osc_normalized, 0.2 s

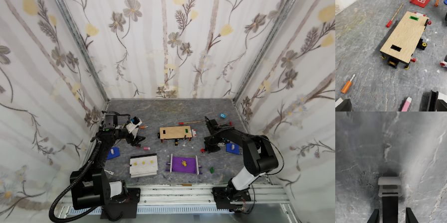R 256 -221 24, -4 10 -99, -96 -29 1, 29. L 304 217 177, 41 -70 -58, -86 -51 0, 94. Camera -127 63 893, 64 -2 -77, -1 -100 1

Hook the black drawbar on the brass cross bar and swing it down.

[0.001, 0.002, -0.005, 0.000, 0.000, 0.000, 0.37, 0.000, 0.000, 0.000, 0.000, 0.000, 0.000, -1.00]
